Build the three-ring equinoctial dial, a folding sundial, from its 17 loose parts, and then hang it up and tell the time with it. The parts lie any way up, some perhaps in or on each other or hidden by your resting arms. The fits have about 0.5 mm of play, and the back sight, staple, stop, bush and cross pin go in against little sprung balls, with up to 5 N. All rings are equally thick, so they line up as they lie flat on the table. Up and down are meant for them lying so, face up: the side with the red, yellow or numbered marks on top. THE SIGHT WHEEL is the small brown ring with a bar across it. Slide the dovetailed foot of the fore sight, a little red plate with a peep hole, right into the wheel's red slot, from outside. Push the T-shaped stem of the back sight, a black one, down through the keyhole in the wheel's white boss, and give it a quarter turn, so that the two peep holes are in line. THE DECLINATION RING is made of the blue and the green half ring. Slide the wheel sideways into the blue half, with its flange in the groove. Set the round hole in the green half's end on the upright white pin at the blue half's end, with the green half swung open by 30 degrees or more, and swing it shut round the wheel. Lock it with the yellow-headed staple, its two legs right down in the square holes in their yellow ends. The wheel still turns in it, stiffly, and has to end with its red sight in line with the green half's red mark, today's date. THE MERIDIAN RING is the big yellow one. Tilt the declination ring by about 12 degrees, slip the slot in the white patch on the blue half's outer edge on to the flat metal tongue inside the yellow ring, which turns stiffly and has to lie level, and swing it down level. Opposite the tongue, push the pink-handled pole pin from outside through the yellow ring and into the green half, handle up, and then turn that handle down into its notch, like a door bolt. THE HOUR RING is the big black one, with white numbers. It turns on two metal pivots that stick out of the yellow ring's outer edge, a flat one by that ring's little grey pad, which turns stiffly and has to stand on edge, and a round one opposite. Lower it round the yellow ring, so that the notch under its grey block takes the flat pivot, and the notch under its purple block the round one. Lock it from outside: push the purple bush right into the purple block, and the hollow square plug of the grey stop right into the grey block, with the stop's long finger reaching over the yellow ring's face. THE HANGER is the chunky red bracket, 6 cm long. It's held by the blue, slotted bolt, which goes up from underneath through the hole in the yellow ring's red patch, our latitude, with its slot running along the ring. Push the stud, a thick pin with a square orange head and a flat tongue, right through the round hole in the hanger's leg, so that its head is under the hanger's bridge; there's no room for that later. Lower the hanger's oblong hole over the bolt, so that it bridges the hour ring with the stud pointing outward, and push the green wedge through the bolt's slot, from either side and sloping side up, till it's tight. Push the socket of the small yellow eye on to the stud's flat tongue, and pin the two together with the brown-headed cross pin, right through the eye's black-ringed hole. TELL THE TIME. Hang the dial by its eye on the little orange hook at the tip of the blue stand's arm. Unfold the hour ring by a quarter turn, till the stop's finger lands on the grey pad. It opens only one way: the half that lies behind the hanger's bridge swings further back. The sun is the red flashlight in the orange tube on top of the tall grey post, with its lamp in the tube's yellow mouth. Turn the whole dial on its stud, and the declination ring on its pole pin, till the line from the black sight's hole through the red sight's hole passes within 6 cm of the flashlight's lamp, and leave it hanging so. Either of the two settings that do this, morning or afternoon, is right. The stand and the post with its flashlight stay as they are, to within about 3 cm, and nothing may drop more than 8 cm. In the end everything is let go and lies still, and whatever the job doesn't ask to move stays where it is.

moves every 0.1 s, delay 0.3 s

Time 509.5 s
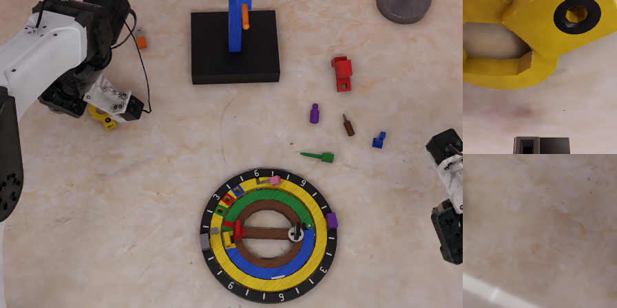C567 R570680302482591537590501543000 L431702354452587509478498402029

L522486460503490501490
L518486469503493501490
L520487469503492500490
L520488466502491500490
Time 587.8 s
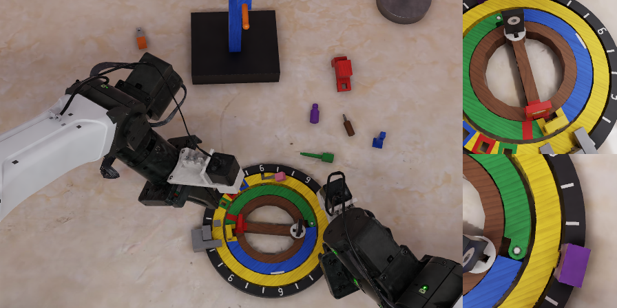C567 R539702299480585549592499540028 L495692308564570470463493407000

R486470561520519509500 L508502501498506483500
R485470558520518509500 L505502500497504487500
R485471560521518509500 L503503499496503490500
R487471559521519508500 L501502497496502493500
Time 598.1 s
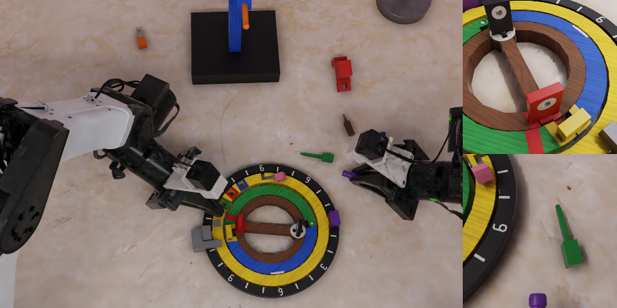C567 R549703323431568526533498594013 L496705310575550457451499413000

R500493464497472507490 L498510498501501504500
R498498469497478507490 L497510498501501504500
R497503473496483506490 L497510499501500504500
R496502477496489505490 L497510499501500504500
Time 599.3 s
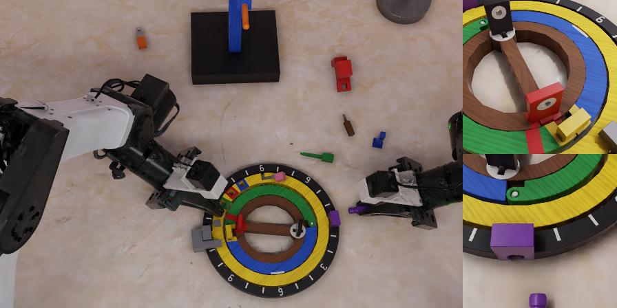C567 R551708312426566492487497599013 L496705310575550457451499413000

R493499487494501503490 L497510498501501504500
R494499487494500502490 L497510498501501504500
R494499487495500502490 L497510499501501504500
R494499487495500502490 L497510498501501504500
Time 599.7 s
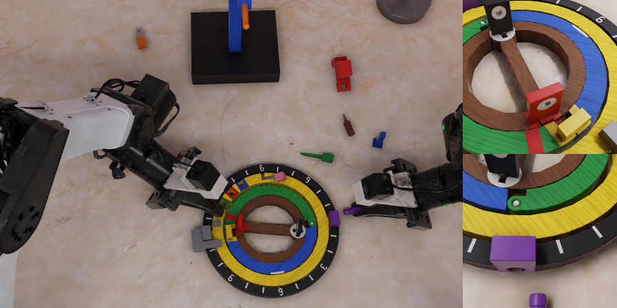C567 R549708312425565492486496599013 L496705310575550457451499413000

R496499488495500502490 L498510498501501504500
R498499492496500500490 L498510498501501504500
R500499494 L497510498501500504500
R500499494 L497510499501500504500
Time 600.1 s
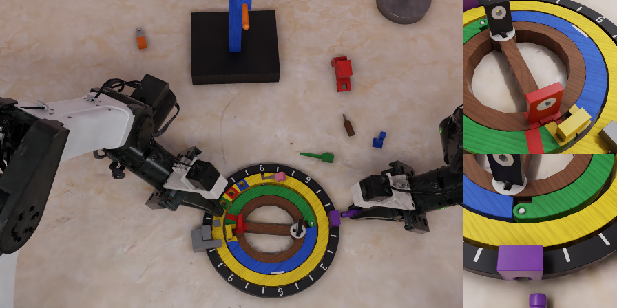C567 R548708311423564491487498599013 L496705310575550457451499413000

R500499495 L497510499501500504500
R500499497 L497510498501501504500
L497510498501501504500
L498510498501501504500
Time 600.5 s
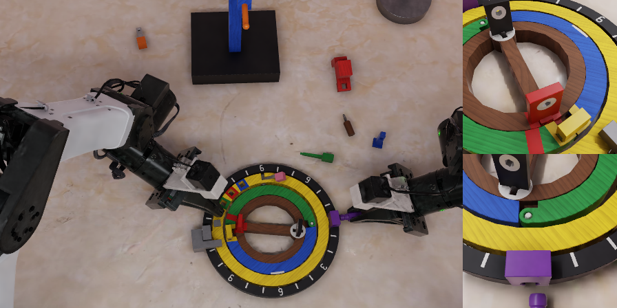C567 R548708310423563490487499599013 L496705310575550457451499413000

R501499501 L498510498501500504500
R501499502 L497510498501500504500
R501499502 L497510499501500504500
R500499502 L497510499501501504500
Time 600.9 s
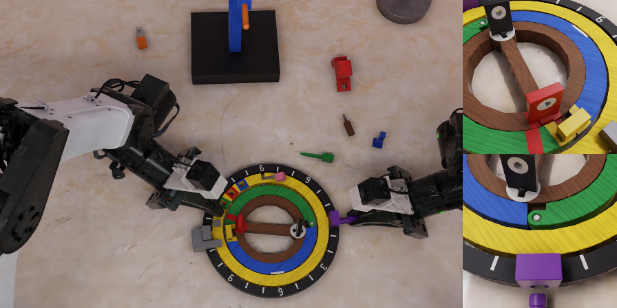C567 R547708309423563488487502599013 L496705310575550457451499413000

R500499503 L497510498501501504500
R500499502 L498510498501500504500
R500499503 L498510498501500504500
R499499503 L497510498501500504500
R498499503502501501490 L497510499501500504500
R497499503 L497510499501501504500
R496498502 L498510498501501504500
R496498502 L498510498501501504500
R497499502 L497510498501500504500
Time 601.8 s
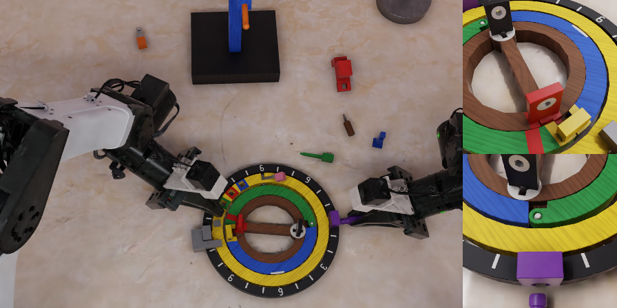C567 R548708308424564489487502599013 L496705310575550457451499413000

R497499502 L497510499501500504500
R498500502 L497510499501500504500
R498499502 L498510498501501504500
R498499502 L498510498501501504500
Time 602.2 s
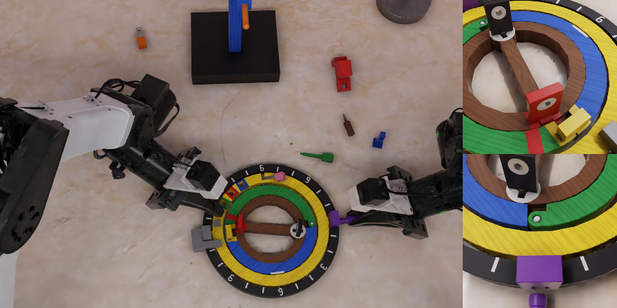C567 R547708308424564489487501599013 L496705310575550457451499413000

R498499501 L497510498501500504500
R498499501 L497510499501500504500
R499498500 L497510499501500504500
L498510498501501504500
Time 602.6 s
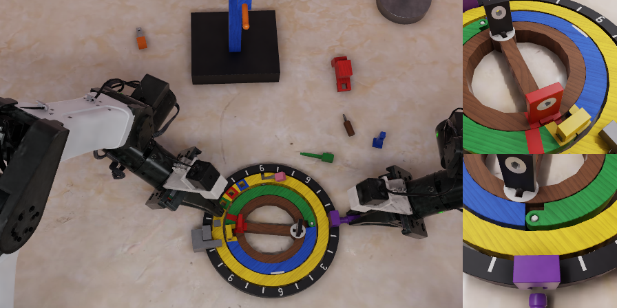C567 R547708309424565490487500599013 L496705310575550457451499413000

L497510498501501504500
L497510498501500504500
L497510498501500504500
L497510498501501504500
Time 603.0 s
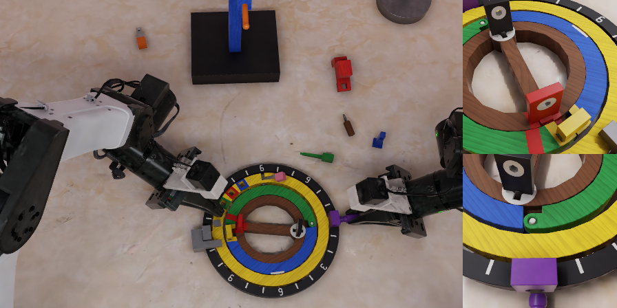C567 R547708309424564490487500599013 L496705310575550457451499413000

R500500499 L498510498501501504500
R499500499 L497510498501500504500
R498500498 L497510498501500504500
R498500499 L497510499501500504500
R497500500 L498510498501501504500
R497500501 L497510498501501504500
R497500501 L497510498501501504500
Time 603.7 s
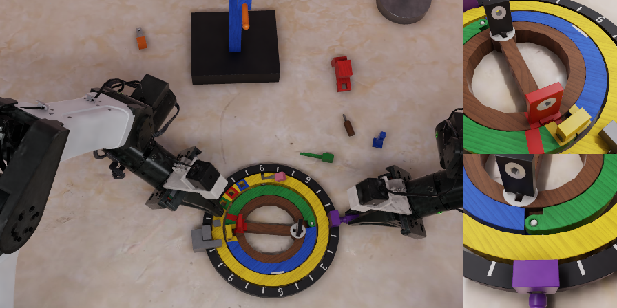C567 R547708309423564490487500599013 L496705310575550457451499413000

R497500501 L497510499501500504500
R497500501 L498510498501500504500
R497500501 L497510498501500504500
R496500501 L497510498501501504500
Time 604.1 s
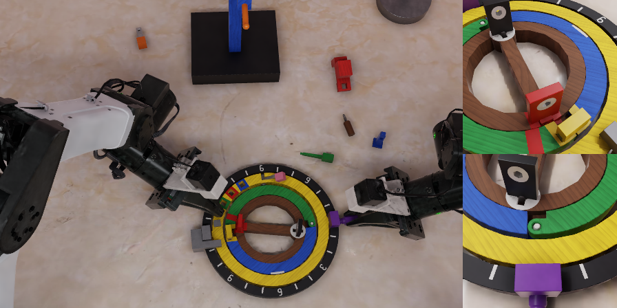C567 R546708308424564489487501599013 L496705310575550457451499413000

R496500500 L497510498501501504500
R497500500 L498510498501501504500
R498500500 L498510498501500504500
R498500500 L497510498501500504500
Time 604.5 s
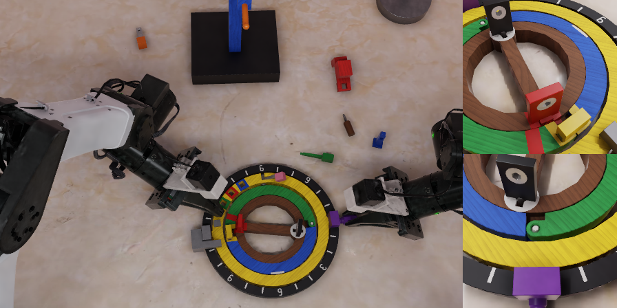C567 R545708308424564490487500599013 L496705310575550457451499413000

R498500500 L497510499501500504500
L497510499501501504500
L497510498501501504500
L498510498501500504500
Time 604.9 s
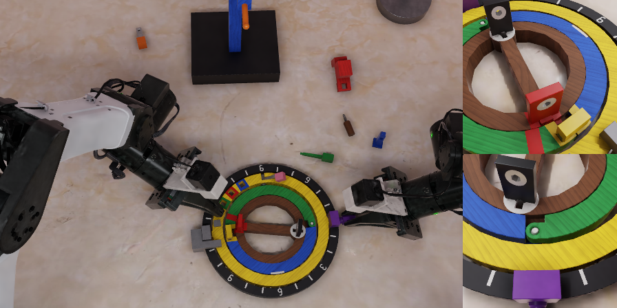C567 R545708308424564490487500599013 L496705310575550457451499413000

L497510498501500504500
L497510498501500504500
L497510498501501504500
L497510498501501504500
L498510498501501504500
L498510498501500504500
R497499500 L498511498502501505500
R495499501 L499513498502501505500
R493499500 L499513499503501505500
R492498499 L498513500503501505500
R493497499500500502490 L499514500503501505500
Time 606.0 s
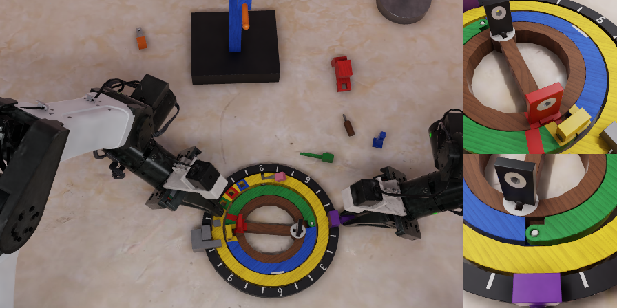C567 R545708308424564490487500599013 L496705310575550457451499413000

R493496499499500503490 L499514500503501505500
R493495499499500504490 L499515500504501505500
R492494498498500505490 L499515500504502505500
R491493497498500506490 L499515500504502505500
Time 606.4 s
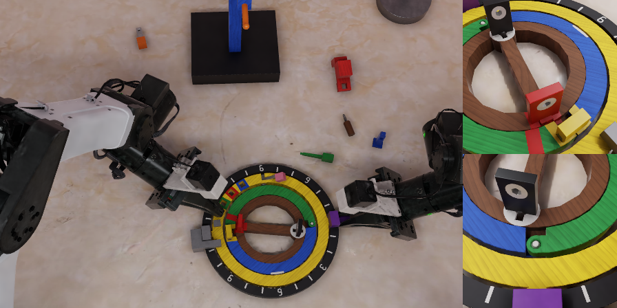C567 R543708308424564490487500599013 L496705310575550457451499413000

R489492496498499507490 L499515500503501505500
R488491496498499508490 L498513500502501505500
R487490495498499509490 L496511500501500504500
R487490495498499509490 L496511500501500504500
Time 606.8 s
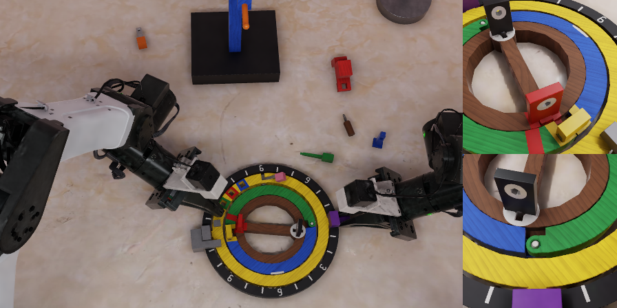C567 R543708308424564490487501599013 L496705310575550457451499413000

R487490495498499508490 L496511500501500504500
R490492498499499507490 L497511499501500504500
R493494499499500506490 L498511499501501504500
R494494500500500505490 L498511499501501504500
R496496501500500504490 L498511499501501504500
R498497502500500502490 L497511499502501504500
R500499503501500501490 L497511499502501504500
R501500503 L497511499502501505500
R501500503 L498511499502501505500
R501500503 L497511499502501505500
R501500503 L497511500502500505500
R501500503 L497511500502500504500
R501500503 L497511499502500504500
R500500503 L497511499502501504500
R500500503 L497511499502501504500
R500500502 L497511499502501505500
R500500502 L497511499502501505500
L497511499502501505500
L497511499502500505500
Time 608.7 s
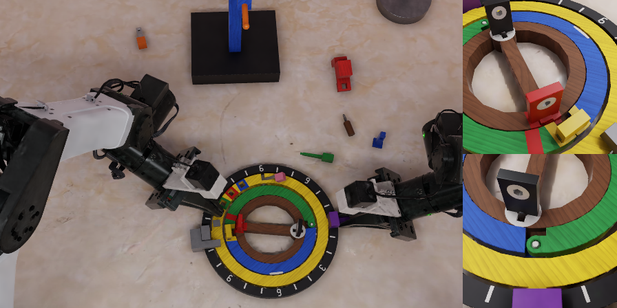C567 R543708308424564490487500599013 L496705310575550457451499413000

L497511499502500505500
L497511500502500505500
L497511500502500504500
R500500500500500499516 L498508500501500503500
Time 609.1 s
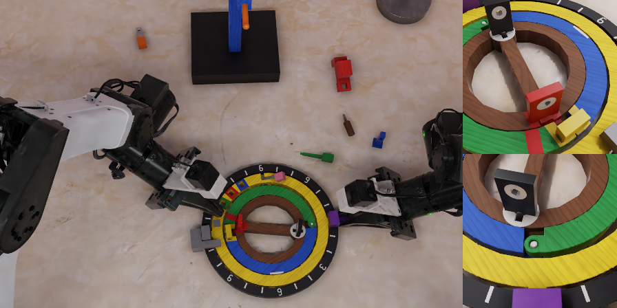C567 R543708308424564490487500599013 L496705310575550457451499413000

R500500500500500499516 L500505499501500502500
R500500500500500499513 L502502499501500501500
R502502499 L502500500501500500500
R502503498
R502503498
R506499497
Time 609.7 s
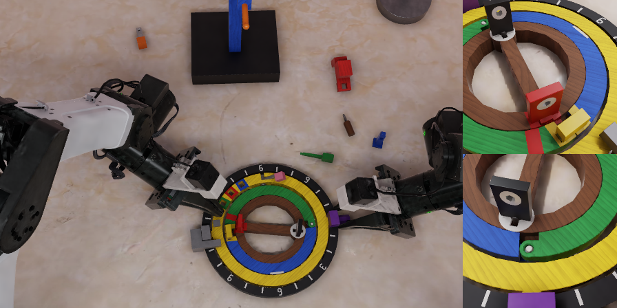C567 R542707309423563490487499599028 L496705310575550457451499413000

R511495496499500498500
R515488495
R518482496498498498500
R519474498499498498500 L497498501
R519472497499497498500 L493496502501501500500
R516475494499497498500 L492495502
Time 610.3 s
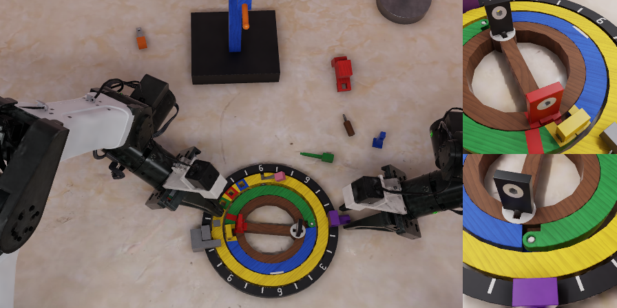C567 R545706309422562491489501599028 L496705310575550457451499413000

R515477493499497498500 L486490504
R514479493499498498500 L480486508
R510485493498498498500 L481485510
R506490492498498498500 L487483508
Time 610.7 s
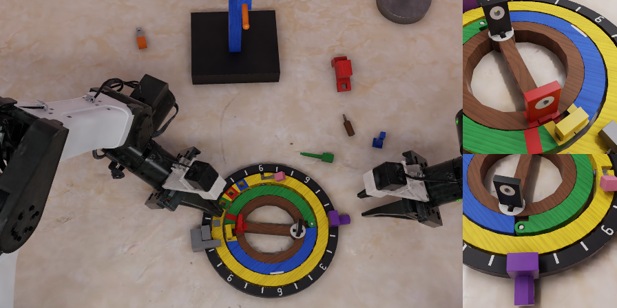C567 R550699311422563492489499599028 L496705309575550457450500413000

R503495491498497498500 L494482504498500497500
R502496492499498498500 L496482503498500496500
R502497494 L496481505499499496500
R502497495 L497482506499499495500
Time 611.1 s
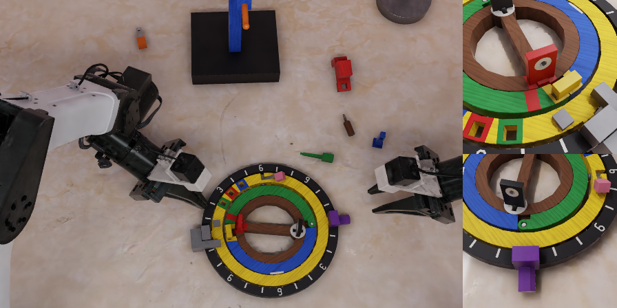C567 R553695311422563492489499599028 L490705313573554457450498413000

R502498495 L499482505499499495500
R501499496 L502483504499499495500
R501500498 L503484503499499495500
L503485503499499495500
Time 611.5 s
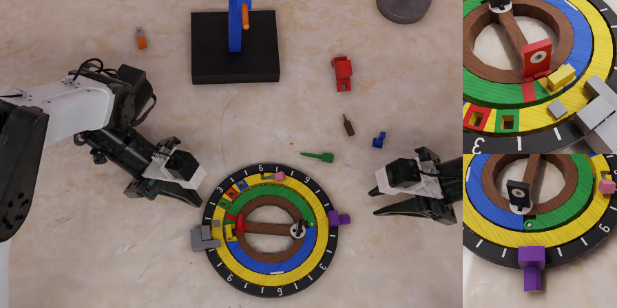C567 R553694310423563491488499599028 L488704313572554457450498413000

L503484503499499495500
L503486503499499495500
L503488502499499495500
L503490501499499496500
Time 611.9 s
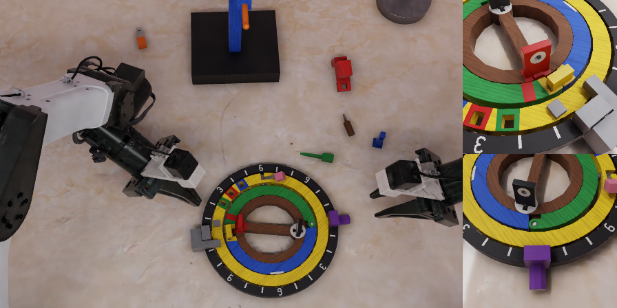C567 R553694310424564490487500599028 L488704313572554457450498414000

L503493501499499497500
L502495501
L501497502
L500498501
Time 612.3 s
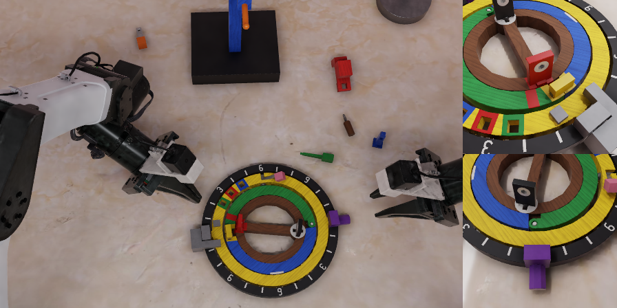C567 R553694310424564490487500599028 L488701314574552457450498413000

hold
hold
hold
L496498501500497504540
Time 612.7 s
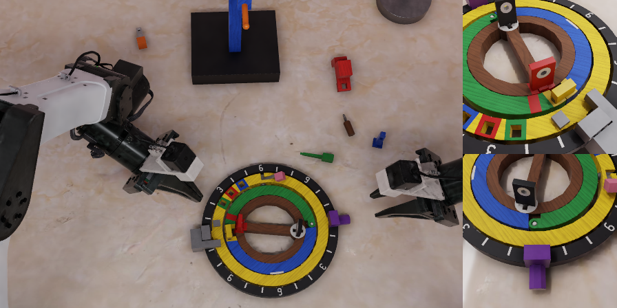C567 R553694310424564490487500599028 L488700314575550457451498413000

L493496501500493508540
L487493500500488514540
L483492498499485519540
L486496499499483522534
L489500501498481524515
L493505501498480525500
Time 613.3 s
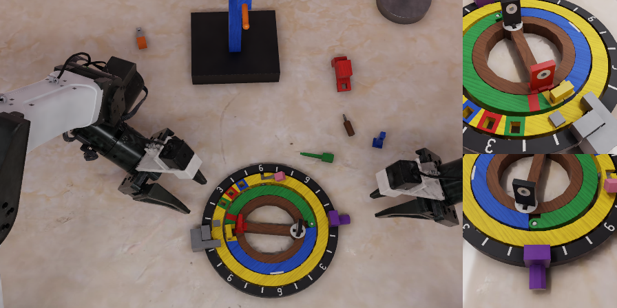C567 R553694310424564490487500599028 L487697313575554461457495410056

L495506503498479525500
L499507503499479525500
L500507505499479524500
L501507507499478524500
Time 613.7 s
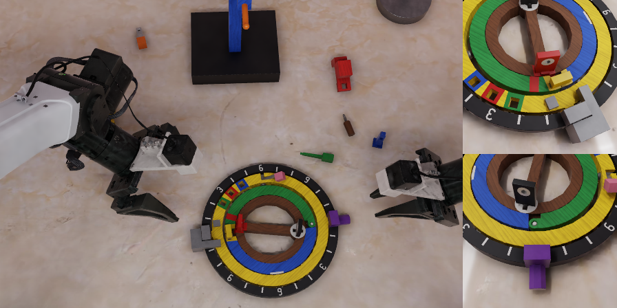C567 R553694310424564490487500599028 L484693313569567473474488404080

L502507508499477524500
L504506510501477525500
L506503513502477524500
L509500515503477524500
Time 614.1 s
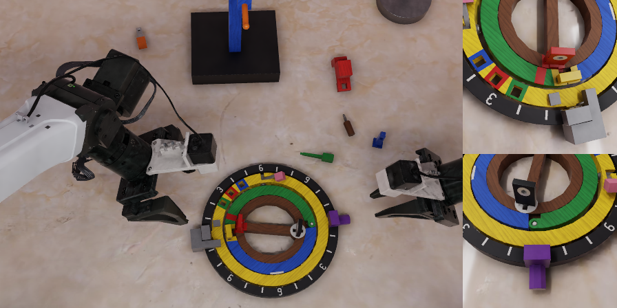C567 R553694310424564490487500599028 L485693312557580481494481402080

L509501515503476524500
L510505513502476524500
L510512512500476525500
L511516511500476526500
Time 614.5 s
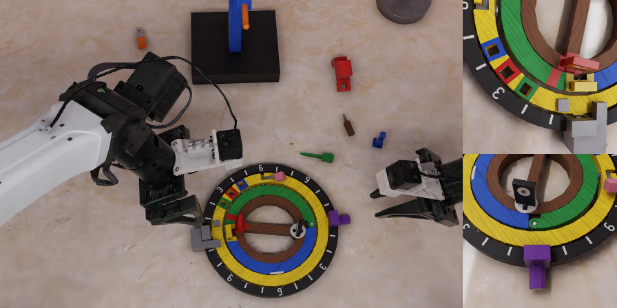C567 R553694310424564490487500599028 L489692313542590489515482403080

L514515512500476526500
L515514512502479523500
L513513511503483519500
L508513509503486516500
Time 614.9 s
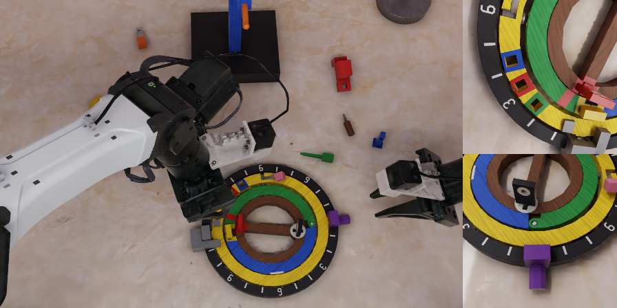C567 R553694310424564490487500599028 L494692314526596494533485407080

L506512508503489514500
L505511508503491511500
L505511507503493510500
L504511507503495509500
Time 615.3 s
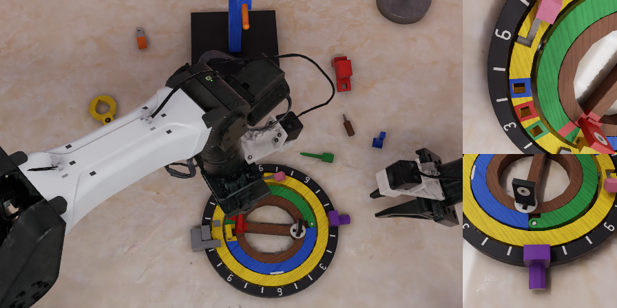C567 R553694310424564490487500599028 L501693316510599496550491414080

L506511508504496508500
L506512507504496508500
L506512507504496507500
L504511506504497506500
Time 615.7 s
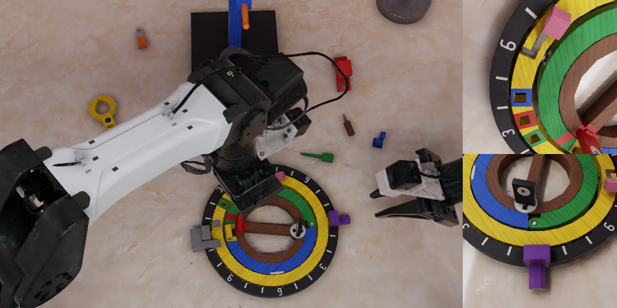C567 R553694310424564490487500599028 L504694317506600496555493417080

L501510505504498506500
L500510505504499505500
L501510506504499505500
L502510506504499505500
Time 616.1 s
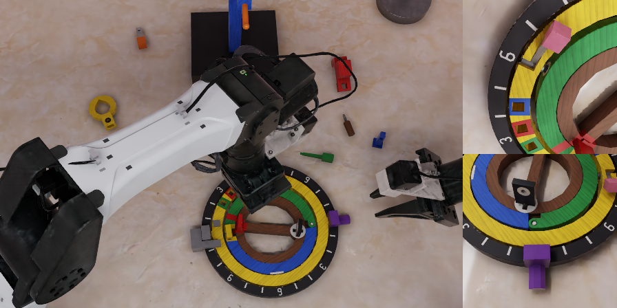C567 R553694310424564490487500599028 L505694318503600496557494418080

L502510506505499504500
L501509504504500504500
L500506504503500502500
L499504504
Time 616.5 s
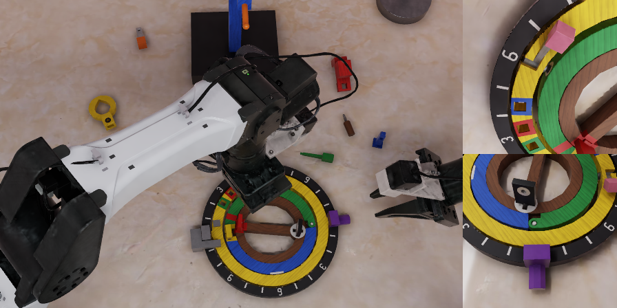C567 R553694310424564490487500599028 L505695318501600496558496419080

L499503503
L499502501
hold
L499502499
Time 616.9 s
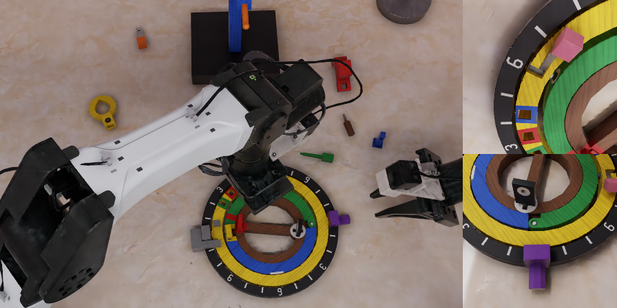C567 R553694310424564490487500599028 L506696319499600499558500418080

L499502498
L499501498
hold
hold
